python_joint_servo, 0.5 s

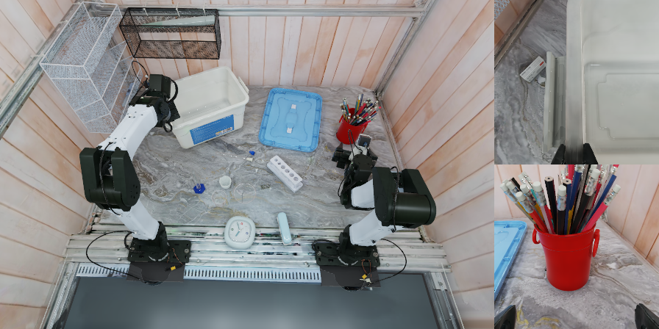R joints -4 88 11 65 13 2, 355 -367 100, 93 -28 -21, -29 -96 2, 92. L joints -4 95 79 -39 -18 -26, 432 326 176, 57 27 -78, 46 -89 3, 13. Camera -193 0 880, 52 3 -86, 2 -100 -1
right.servo_j([-0.068, 1.534, 0.195, 1.127, 0.223, 0.030])
right.gripper.move(0.092)
left.servo_j([-0.071, 1.650, 1.384, -0.687, -0.310, -0.458])
left.gripper.move(0.013)

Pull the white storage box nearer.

left.servo_j([-0.025, 1.585, 1.341, -0.709, -0.329, -0.459])
left.gripper.move(0.000)
